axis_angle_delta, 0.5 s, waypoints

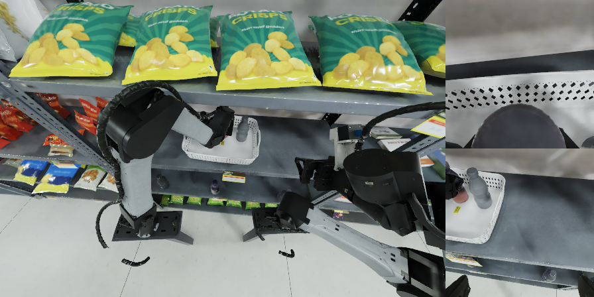R 108 -271 233, 84 1 -55, 2 -100 0, 93. L 426 -39 77, 86 -18 -48, -22 -98 -3, 56. Camera -85 -2 561, 59 -4 -81, -4 -100 2

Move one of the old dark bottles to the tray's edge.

right position: 0.0 0.0 0.0
left position: 0.2 -0.1 0.8; rotation: -0.57 -0.78 0.27 1.9; gripper: 1.5
